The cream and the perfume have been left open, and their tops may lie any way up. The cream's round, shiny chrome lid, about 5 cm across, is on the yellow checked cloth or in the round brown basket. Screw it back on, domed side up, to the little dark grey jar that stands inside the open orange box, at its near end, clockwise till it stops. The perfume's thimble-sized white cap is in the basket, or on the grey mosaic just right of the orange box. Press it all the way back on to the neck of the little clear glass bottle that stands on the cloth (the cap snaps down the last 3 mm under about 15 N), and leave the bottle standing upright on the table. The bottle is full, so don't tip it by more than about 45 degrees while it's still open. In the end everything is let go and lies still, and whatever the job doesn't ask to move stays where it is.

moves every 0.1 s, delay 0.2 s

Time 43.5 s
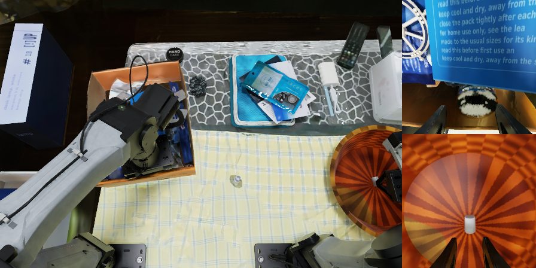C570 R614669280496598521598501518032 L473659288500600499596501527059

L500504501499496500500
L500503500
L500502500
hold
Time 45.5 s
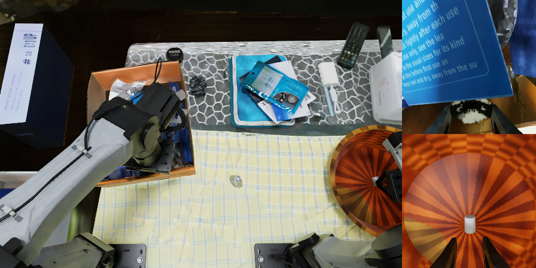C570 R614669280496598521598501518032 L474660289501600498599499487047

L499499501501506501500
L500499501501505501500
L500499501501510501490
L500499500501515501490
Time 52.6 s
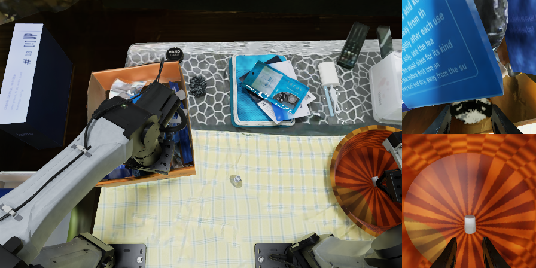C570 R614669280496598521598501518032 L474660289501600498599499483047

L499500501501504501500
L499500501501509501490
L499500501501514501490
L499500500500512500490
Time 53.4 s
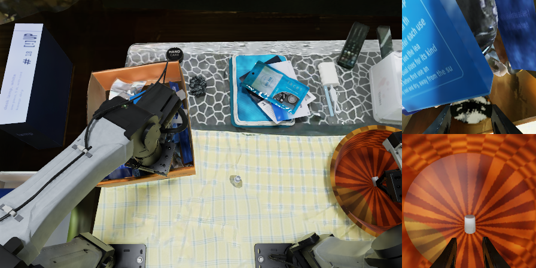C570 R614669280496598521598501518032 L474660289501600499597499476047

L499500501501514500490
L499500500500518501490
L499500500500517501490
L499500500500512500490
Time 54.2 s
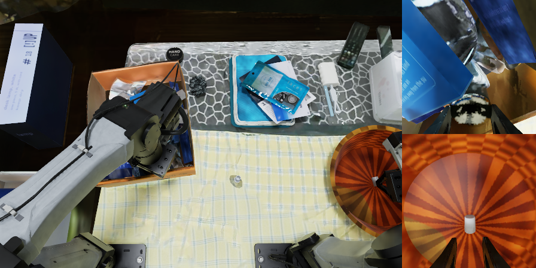C570 R614669280496598521598501518032 L475660290501600500591499458047

L498500499500496500490
L498500498500495500490
L498500498499495500490
L498500499500495500490
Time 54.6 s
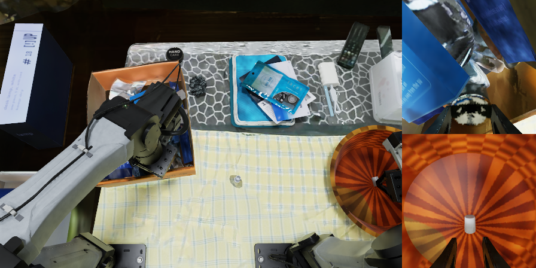C570 R614669280496598521598501518032 L475660290501600500590499456046

L498500499500496500490
L498500499500496500490
L498500498499496500490
R500507500507499501500 L499500499500499500504
R500514500514498502500 L500500500500503501500
R497517499512498503500 L500500500500503501500
R493514502507497503500
R494510504504497502500
R495511502501498502500
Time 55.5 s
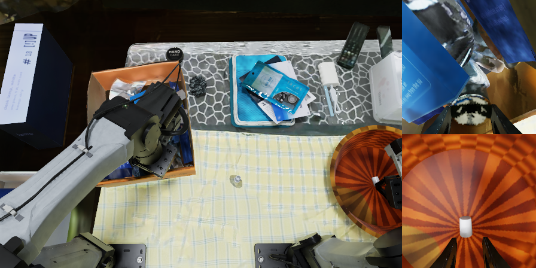C570 R615673279496595530599499517032 L475660290501600500590499455046

R495510501500499503500
R495510500500499503500
R495509500
R495508500
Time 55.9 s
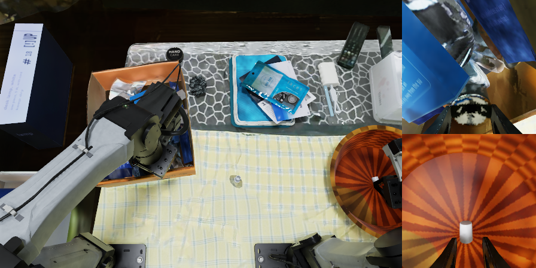C570 R615674280496595532598498518032 L475660290501600500589499455046

R496507499499499502494 L500500500500502500514
R496507499499499502494 L500500500500502500506
R496506499500499502488
R498504500500499501488 L502501496497494497500
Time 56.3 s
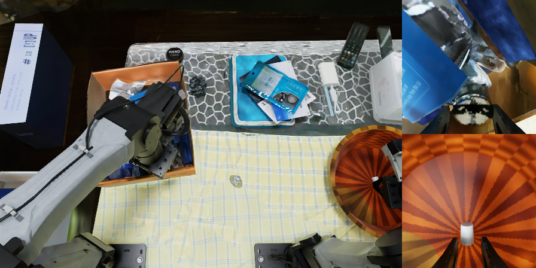C570 R615675280495595532598499518028 L474660291499600501587502450053

R499501501500500501488 L501501497497493498500
R500500500500500500490 L502501497498493498500
R500500500500500500491 L502501497498494498500
R500500500500500500494 L501501498498495498500
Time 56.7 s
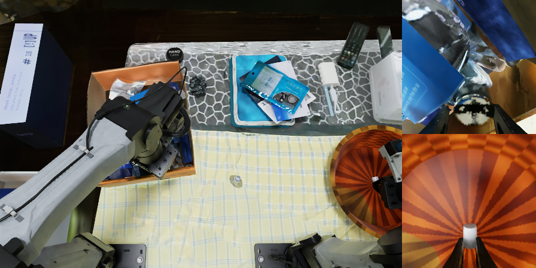C570 R614676280494594532598500519016 L474660291498600502585502448053

R500500500500500500495 L502501498498496498500
R496485501504496501504 L502495498498495498500
R492471502508492502500 L502489498499494498500
R494460503511490501500 L502486499499494498500
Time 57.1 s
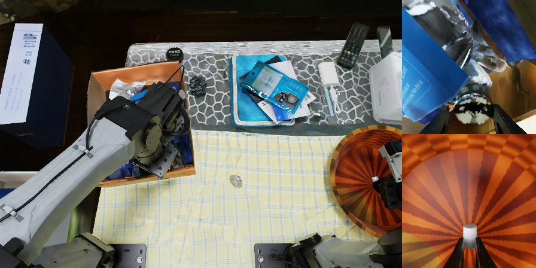C570 R614676280493594532598501519015 L474660290499600501588502452052

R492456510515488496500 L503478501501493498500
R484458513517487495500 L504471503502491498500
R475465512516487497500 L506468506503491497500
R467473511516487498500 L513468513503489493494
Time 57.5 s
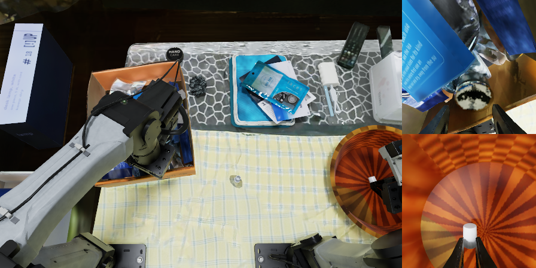C570 R608669279483591538596506528015 L473656288496600495591502459052

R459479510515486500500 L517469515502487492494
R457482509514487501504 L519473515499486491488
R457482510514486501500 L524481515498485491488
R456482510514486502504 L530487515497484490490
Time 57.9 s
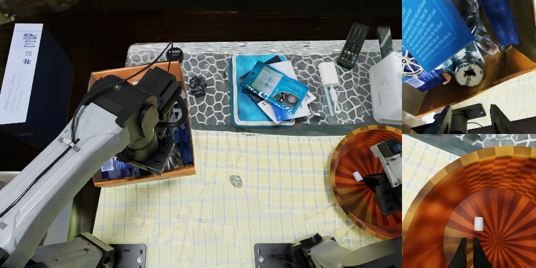C570 R598662282478585548592501540009 L474647287498600490595498468045

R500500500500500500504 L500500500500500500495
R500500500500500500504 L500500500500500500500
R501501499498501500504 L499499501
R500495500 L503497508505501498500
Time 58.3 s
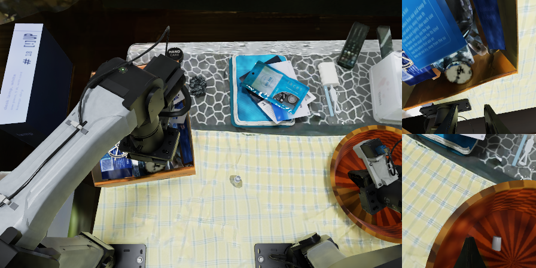C570 R589660283471580552587500549001 L477645287503598483598494480033

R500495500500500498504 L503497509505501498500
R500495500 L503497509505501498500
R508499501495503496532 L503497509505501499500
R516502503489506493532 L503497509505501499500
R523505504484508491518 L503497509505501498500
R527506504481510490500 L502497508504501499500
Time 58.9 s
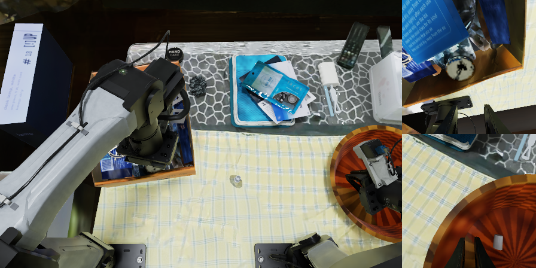C570 R589661283472582550588501548022 L477645285502598481598494479032

R523504502485509493500 L502497506504501499500
R522503501486509493500 L501497504503501499500
R522502502487508492500 L501497502
R522502504488507492500 L501497501
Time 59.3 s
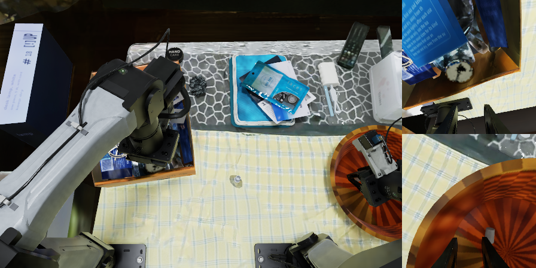C570 R594664284480590538590502543031 L477645287503599483598494479032

R519500503490506493500 L500498501
R517500502492506493500
R516501503492505493500
R515502504492505493500
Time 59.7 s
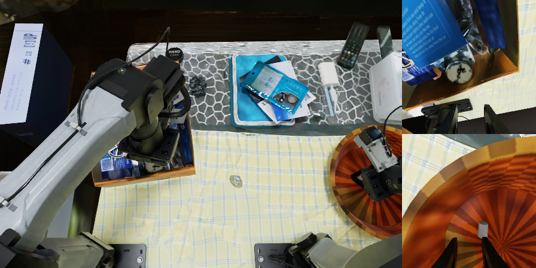C570 R597666284485595528592503538031 L478645287503599484597494478032

R515502504492505493500
R515501504492505493500
R513499504495504494500
R512497504497503495500
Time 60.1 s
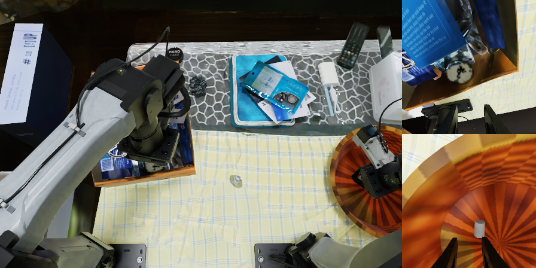C570 R599668284490597520593503536031 L478645287503599485597494478032

R510495504499502496500
R509495505499502496500
R509495505500501496500
R509495505500501497500
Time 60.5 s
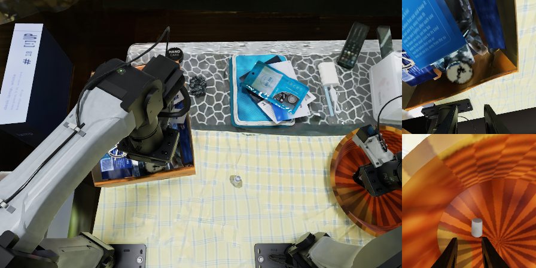C570 R600669284492598517594502534031 L478645287503599485597493478032

R507496504
R504497503
R501499501
hold
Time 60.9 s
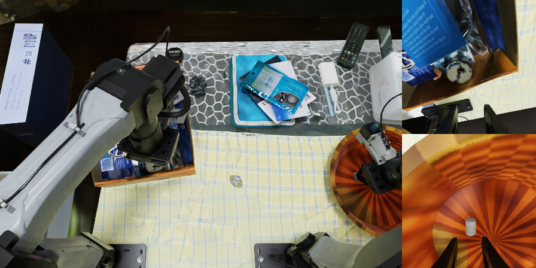C570 R602668285494598517594500533031 L478645287503599485597493478032

hold
hold
R499508501
R498516502500499501500
R496521500
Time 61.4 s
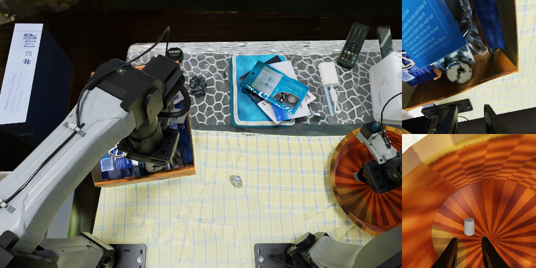C570 R603668285495598517595499533031 L478645287503599485597493478032

R492523495498500504500
R490521492497500504500
R490517493498500504500
R491514493498500503500
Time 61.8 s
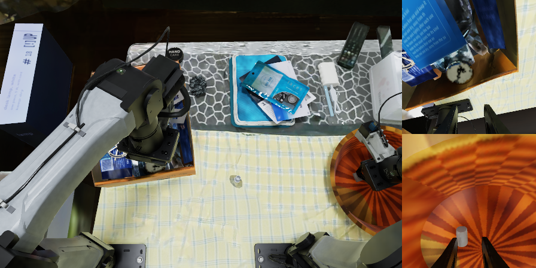C570 R604672287496598519594497533031 L478645287503599485597493478032

R491512493498500503500
R491510493498500503500
R490510493498500503500
R491510493498500503494
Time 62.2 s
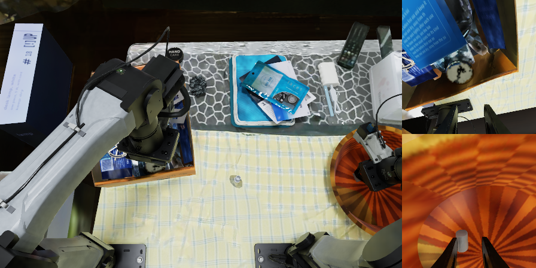C570 R604674287496598518594497533031 L478645287503599485597493478032

R490510492498500503494
R491510492498500503488
R492509493498500503488
R493509492498500502488
R494509492497500502491
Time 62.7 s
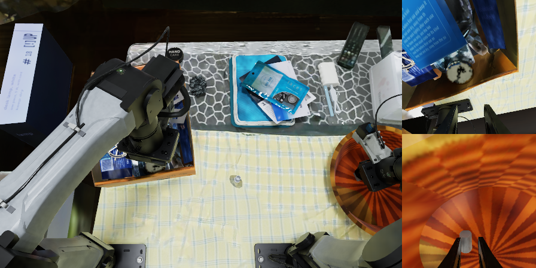C570 R604674287495598519594498533019 L478645287503599485597493478032

R494509492497500502492
R495509492497500502494
R495509492497500502494
R494510491497500502495
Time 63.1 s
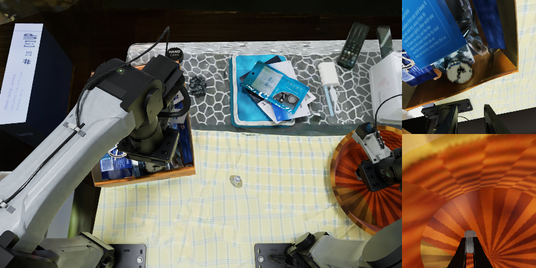C570 R603674288495598520594498533008 L478645287503599485597493478032

R494511491496500502500
R494511491496500502500
R494511491496500502500
R496507490496498502500
R497502489496496502500
R504500486496489502500
R511498486496482501500
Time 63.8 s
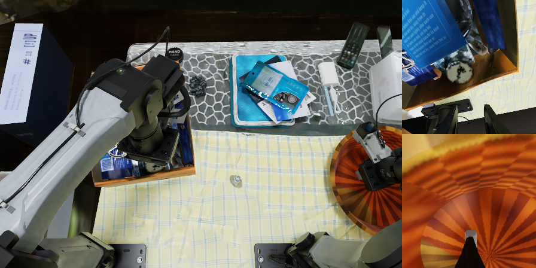C570 R603673288495598520594498533000 L478645287503599485597494478032

R520498486498477499500
R524498487500473498500
R524500487500471498500
R523501487500470498500
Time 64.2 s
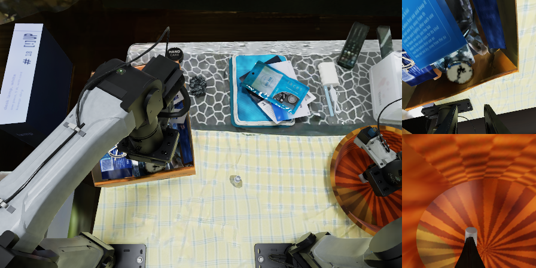C570 R606673284490598515588501547000 L478645287503599485597494478032

R519504489500473498500
R517505490500476498500
R511505492500482499500
R508504494500488499500
